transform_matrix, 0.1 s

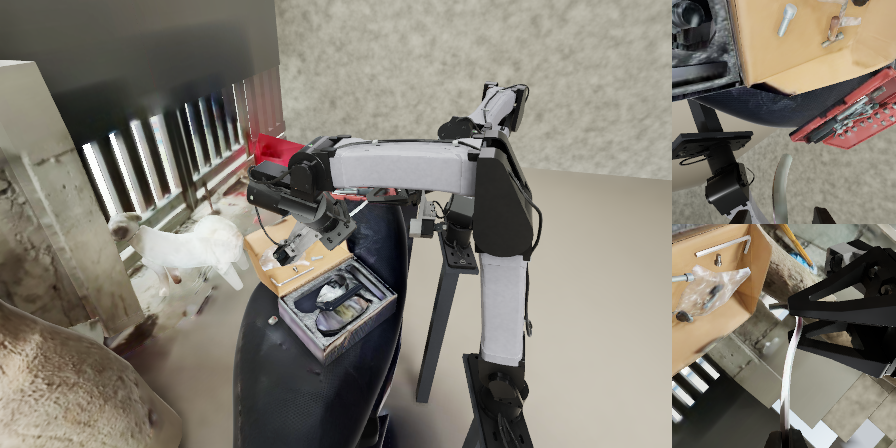R 234 -43 251, 92 23 -31, 8 66 74, 5. L 305 11 216, -12 -73 -68, 70 -55 46, 33. Camera 235 607 625, 9 -82 -56, -99 -11 0
right matrix: -0.377 0.078 0.923 0.234 0.710 0.664 0.234 -0.043 -0.594 0.744 -0.306 0.251; gripper: 0.005
left matrix: 0.700 0.703 -0.125 0.305 0.418 -0.545 -0.727 0.011 -0.579 0.457 -0.676 0.216; gripper: 0.033

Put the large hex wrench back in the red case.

right matrix: -0.374 0.077 0.924 0.233 0.713 0.662 0.233 -0.043 -0.594 0.746 -0.302 0.253; gripper: 0.000
left matrix: 0.711 0.693 -0.120 0.310 0.414 -0.551 -0.725 0.019 -0.568 0.466 -0.678 0.224; gripper: 0.034
